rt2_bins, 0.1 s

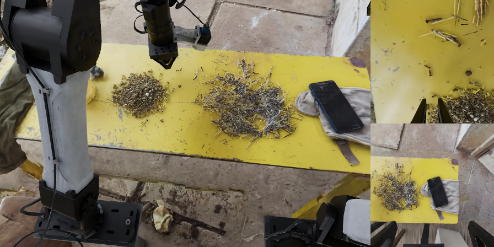R 273 -272 306, 48 0 -88, -1 -100 -1, 95. L 402 119 41, 5 -2 -100, -98 -19 -5, 16. Camera -79 -5 551, 50 9 -86, 10 -99 -5

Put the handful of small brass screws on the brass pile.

0 128 128 128 128 128 128 0 129 126 127 128 128 129 210
